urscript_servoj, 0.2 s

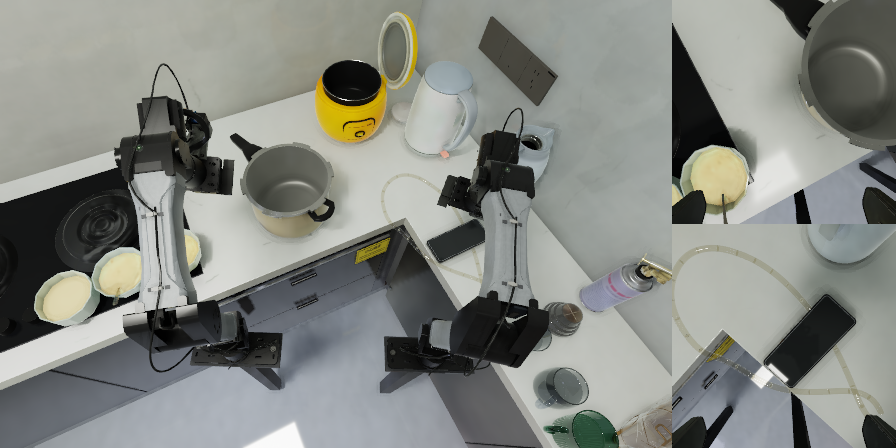R joints -11 76 79 -69 3 10, 287 -294 227, 38 -13 -92, -36 -93 -2, 92. L joints 12 77 97 -83 5 12, 278 272 306, 47 0 -88, -2 -100 -1, 92. Camera -168 10 934, 49 -1 -87, 3 -100 2
servoj([-0.1847, 1.3267, 1.3753, -1.2127, 0.0579, 0.1757]) # right
rq_move(0) # right
servoj([0.2057, 1.3432, 1.7007, -1.4464, 0.0955, 0.2114]) # left
rq_move(0) # left

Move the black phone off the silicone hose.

servoj([-0.1719, 1.3630, 1.2728, -1.1194, 0.1477, 0.4374]) # right
